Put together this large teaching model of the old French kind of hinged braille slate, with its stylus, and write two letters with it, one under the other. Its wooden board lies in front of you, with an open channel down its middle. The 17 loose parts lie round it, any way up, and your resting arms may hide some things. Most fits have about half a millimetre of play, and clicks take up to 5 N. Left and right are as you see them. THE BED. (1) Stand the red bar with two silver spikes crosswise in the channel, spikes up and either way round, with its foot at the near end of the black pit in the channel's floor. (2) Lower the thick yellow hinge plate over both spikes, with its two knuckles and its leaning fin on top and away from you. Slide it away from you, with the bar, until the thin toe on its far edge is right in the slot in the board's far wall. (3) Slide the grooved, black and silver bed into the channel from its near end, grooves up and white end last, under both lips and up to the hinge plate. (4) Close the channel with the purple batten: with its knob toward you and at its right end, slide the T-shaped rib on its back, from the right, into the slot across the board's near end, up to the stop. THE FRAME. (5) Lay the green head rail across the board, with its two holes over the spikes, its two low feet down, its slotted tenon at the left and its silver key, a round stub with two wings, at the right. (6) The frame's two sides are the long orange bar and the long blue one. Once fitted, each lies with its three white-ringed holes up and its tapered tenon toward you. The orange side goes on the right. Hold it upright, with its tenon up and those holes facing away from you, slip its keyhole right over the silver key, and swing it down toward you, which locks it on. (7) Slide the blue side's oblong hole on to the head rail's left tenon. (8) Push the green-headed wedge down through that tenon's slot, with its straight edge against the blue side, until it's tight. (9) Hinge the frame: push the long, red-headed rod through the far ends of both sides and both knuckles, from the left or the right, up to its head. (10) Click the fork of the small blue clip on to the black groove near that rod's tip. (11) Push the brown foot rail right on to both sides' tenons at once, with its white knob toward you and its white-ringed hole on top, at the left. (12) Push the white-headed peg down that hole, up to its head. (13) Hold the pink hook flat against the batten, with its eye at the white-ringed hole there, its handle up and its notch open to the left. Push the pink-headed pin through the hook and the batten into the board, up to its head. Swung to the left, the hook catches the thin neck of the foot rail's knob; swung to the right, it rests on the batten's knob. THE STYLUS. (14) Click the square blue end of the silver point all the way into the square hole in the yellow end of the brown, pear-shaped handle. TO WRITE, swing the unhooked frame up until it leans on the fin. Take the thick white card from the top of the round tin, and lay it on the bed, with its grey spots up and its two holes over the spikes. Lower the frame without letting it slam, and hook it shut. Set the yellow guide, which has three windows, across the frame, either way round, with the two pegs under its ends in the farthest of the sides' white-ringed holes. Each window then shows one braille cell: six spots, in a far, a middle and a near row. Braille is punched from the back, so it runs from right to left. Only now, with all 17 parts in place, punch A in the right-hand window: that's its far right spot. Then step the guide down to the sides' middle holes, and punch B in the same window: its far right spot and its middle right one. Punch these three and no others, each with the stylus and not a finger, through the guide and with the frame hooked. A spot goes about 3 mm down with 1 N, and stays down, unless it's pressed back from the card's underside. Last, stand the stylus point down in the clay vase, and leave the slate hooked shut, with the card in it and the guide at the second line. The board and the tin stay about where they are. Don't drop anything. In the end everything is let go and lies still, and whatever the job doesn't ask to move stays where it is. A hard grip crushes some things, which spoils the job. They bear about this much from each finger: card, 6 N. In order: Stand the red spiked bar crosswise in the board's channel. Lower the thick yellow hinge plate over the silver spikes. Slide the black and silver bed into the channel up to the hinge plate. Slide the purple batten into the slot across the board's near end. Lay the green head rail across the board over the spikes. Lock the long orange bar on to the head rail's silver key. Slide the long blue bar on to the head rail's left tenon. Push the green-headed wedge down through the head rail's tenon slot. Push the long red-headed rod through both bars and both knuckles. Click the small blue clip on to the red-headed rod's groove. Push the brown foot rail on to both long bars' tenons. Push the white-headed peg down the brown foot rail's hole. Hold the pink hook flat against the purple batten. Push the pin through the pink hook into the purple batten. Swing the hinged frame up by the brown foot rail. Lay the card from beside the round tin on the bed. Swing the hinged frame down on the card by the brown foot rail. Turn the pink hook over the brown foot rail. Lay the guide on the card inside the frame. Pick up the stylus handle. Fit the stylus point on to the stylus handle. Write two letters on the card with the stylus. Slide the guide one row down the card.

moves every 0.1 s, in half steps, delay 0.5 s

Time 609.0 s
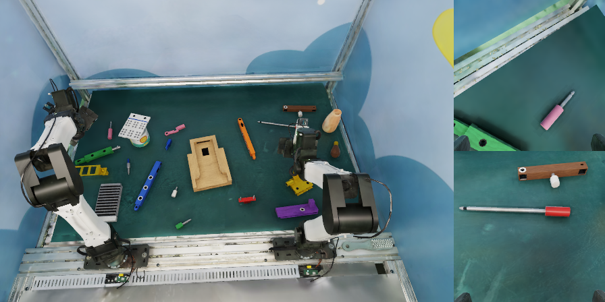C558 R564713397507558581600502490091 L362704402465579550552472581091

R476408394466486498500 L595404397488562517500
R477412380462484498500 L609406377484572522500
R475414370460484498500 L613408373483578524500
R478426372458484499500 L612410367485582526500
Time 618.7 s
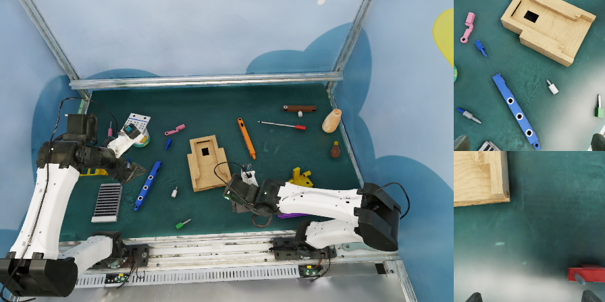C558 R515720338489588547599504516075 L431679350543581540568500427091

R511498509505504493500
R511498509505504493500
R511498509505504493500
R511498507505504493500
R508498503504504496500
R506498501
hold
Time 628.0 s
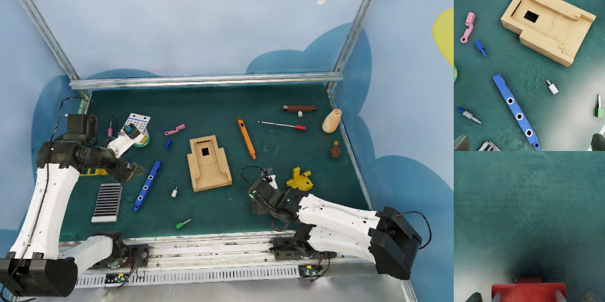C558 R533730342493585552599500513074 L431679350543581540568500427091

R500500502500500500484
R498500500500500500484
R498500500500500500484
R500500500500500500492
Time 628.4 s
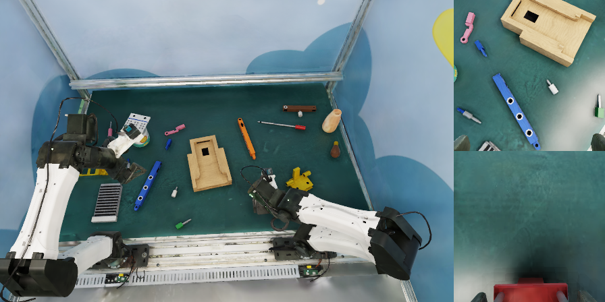C558 R533730342493586551599501513065 L431679350543581540568500427091

R500500500500500500492
R500500500500500500492
hold
hold
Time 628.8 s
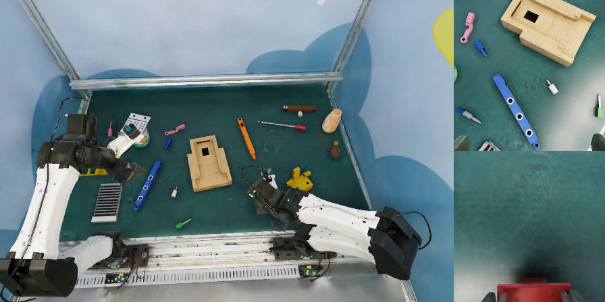C558 R533730342493586551599501513053 L431679350543581540568500427091

hold
R492486505502500504490
R487472510505500506490
R483456514505500506490
R482442516
R461420532
R447410544
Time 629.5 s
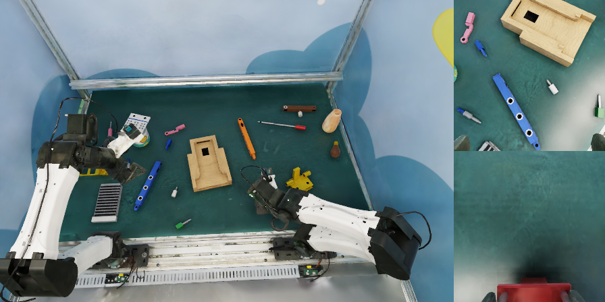C558 R533730342492586551599501513053 L431679350543581540568500427091

R415410570498496498490
R395420586498494498490
R379436602498492498490
R369446609500492502490
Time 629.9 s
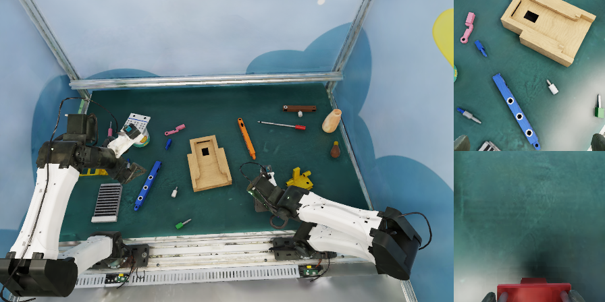C558 R531725343491585552599503513053 L431679350543581540568500427091

R364454616502492504490
R364464620504492504490
R368484619504492504490
R376498618502492504490
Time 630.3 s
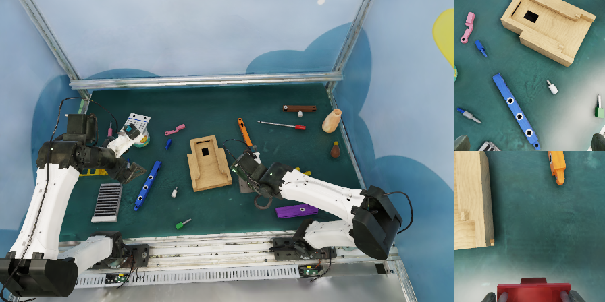C558 R517713355492586551599502514053 L431679350543581540568500427091

R398518598502492502490
R418528580502492502490
R455538543500494500490
R476538523500496500490
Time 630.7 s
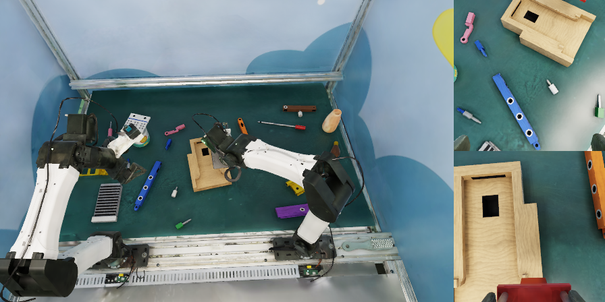C558 R494709374490586551599502517053 L431679350543581540568500427091

R487522513
R491512511
R493512509
R497514506
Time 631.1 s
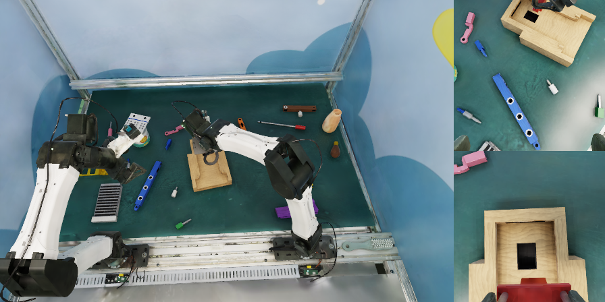C558 R479715389489586550598501520053 L431679350543581540568500427091

R496510504
R498508504
R498506504
R498506504
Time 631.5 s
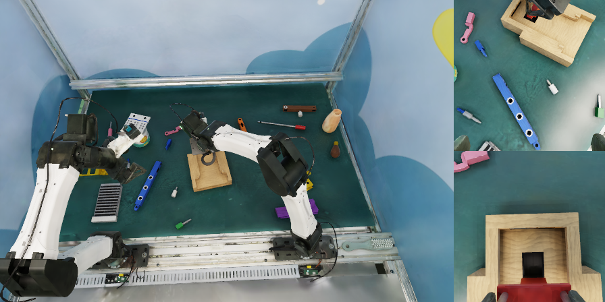C558 R477719391488586550598501521053 L431679350543581540568500427091

R498504504
R498504504
R498506504
R498506504
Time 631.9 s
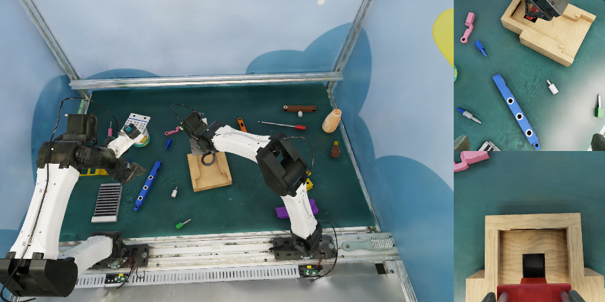C558 R477720391488586550598501521053 L431679350543581540568500427091

R498506504
R498506502
R498506502
R500504502
R500504502
R500504502
R498504502
R500504502
R498504502
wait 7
R500500502
R502502502
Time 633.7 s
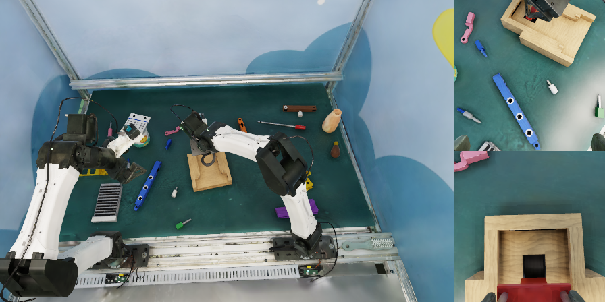C558 R477720391488586550598501521053 L431679350543581540568500427091

R502508502
R502512502
R504514500
R502514500
R502510498
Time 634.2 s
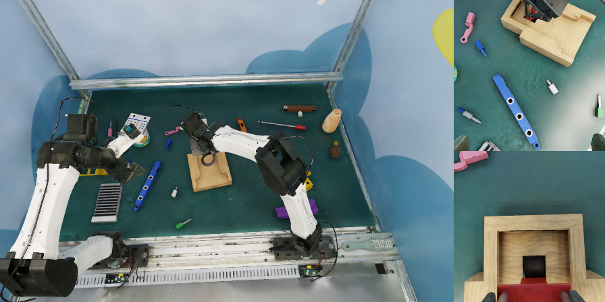C558 R476721391488586550598501521053 L431679350543581540568500427091

R500506500
hold
hold
hold
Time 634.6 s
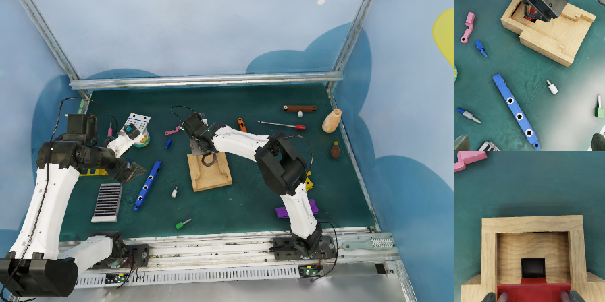C558 R477722392488586550598501521053 L431679350543581540568500427091

hold
hold
hold
hold
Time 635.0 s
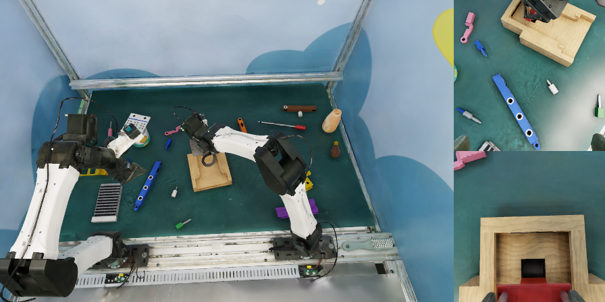C558 R477723392488586550598501521053 L431679350543581540568500427091

R502504498
R500506496
R500512496
R498514496498498498490
R498516496
R498516496
R499516494
R499516494
R502518496
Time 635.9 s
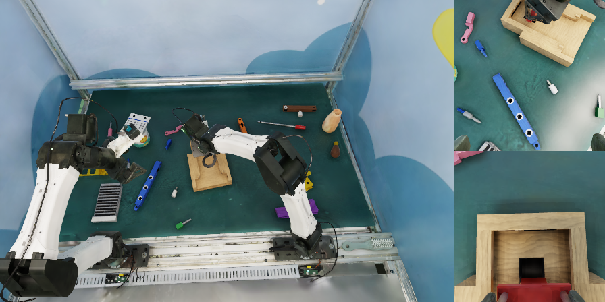C558 R477724391488586550598501521053 L431679350543581540568500427091

R502516496
R500516496
R500518496
R500516496
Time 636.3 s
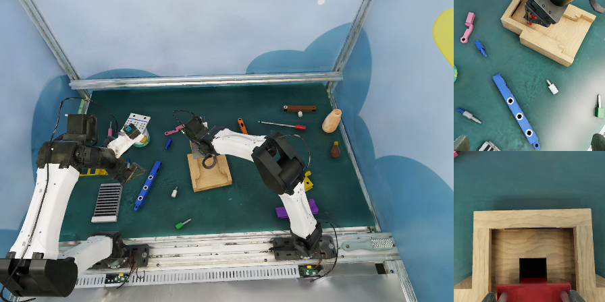C558 R477727391488586549598501522053 L431679350543581540568500427091

R498510498
R496508500502500500490
R498508500
R498508500
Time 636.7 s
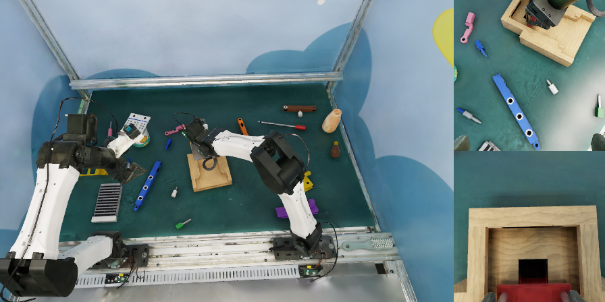C558 R477729391488586549598502522053 L431679350543581540568500427091

R498508498
R498508496
R498508496
R498508496
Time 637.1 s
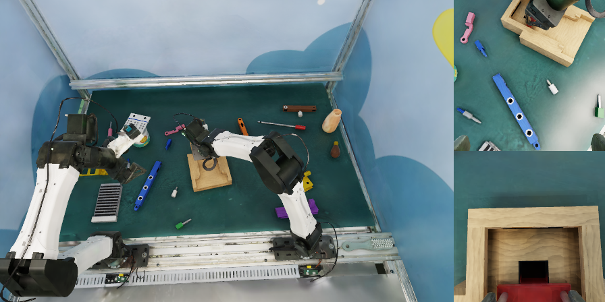C558 R477729391487586550598502522053 L431679350543581540568500427091

R498508496
R498508496
R498508498
R500508498
R502508498
R502508498
R502508496
R500508496
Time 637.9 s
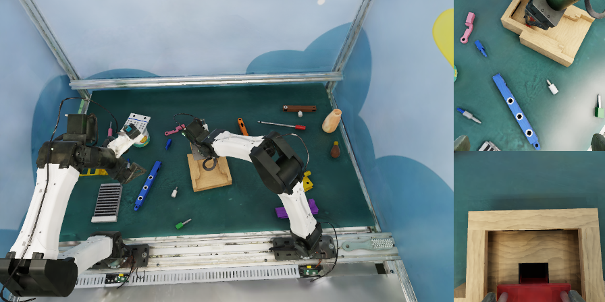C558 R477729392487585550598502522053 L431679350543581540568500427091

R500508496
R502508496
R502508496
R502508496
R502508496
R502508496
R502508496
R502506496
R500498500500500500514
R498488502502500500509
R498488502502500500505
R498480502
R496454502507500505500
R494432503509500509500
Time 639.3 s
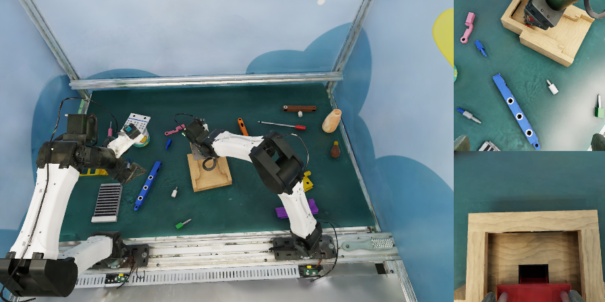C558 R477729392487585551598502522054 L431679350543581540568500427091

R495424494509500509500
R499416488509500509500
R515406488507500507500
R531402490504500504500
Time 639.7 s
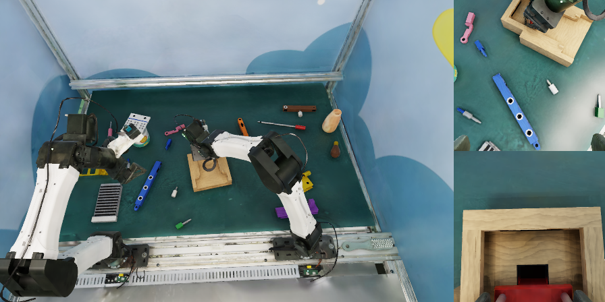C558 R477731392488586550598501522062 L431679350543581540568500427091

R568404500500498500500
R600408509498494496500
R645420518493492493500
R667430518493488493500
R673442501491482493500
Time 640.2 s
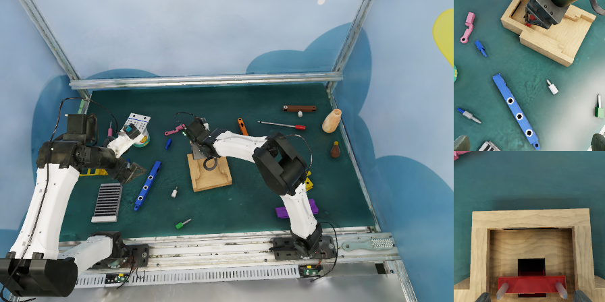C558 R478726391487585551598502522062 L431679350543581540568500427091

R668452487491476495500
R660458470494472499492
R654464459496468500492
R648470439500466502485
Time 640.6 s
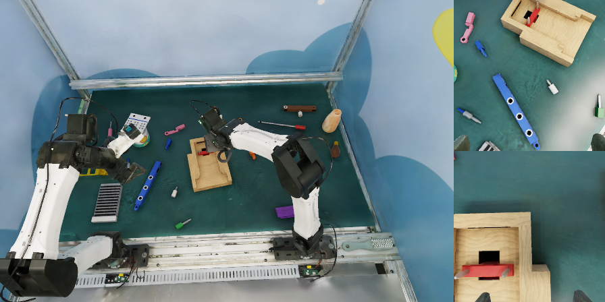C558 R494717394489587549598501521062 L431679350543581540568500427091

R639474428502466504488
R627484411509464505493
R616492403513462507500
R588506402517462506500
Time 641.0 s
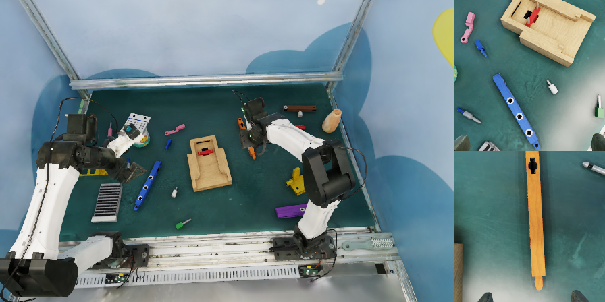C558 R525715393491590543597499524056 L431679350543581540568500427091

R563514413521462506500
R527514439521466506500
R508508465521470504500
R495494491519478504500
